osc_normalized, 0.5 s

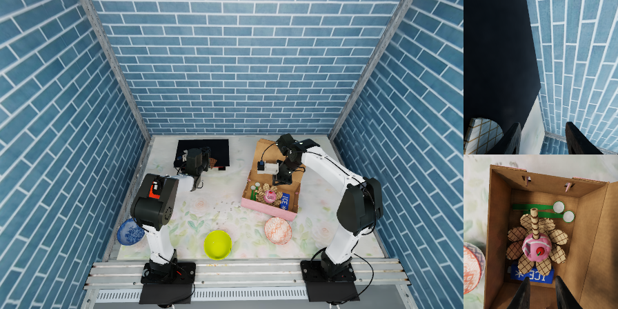R 324 -128 153, 4 28 -96, 99 -15 0, 27. L 504 183 141, 92 -22 -33, 32 -9 94, 48. Camera -135 77 889, 64 -2 -77, -1 -100 1

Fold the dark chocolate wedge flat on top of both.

[0.000, 0.000, 0.000, 0.000, 0.000, 0.000, 0.41, 0.024, 0.036, -0.090, 0.009, -0.003, 0.002, -0.03]
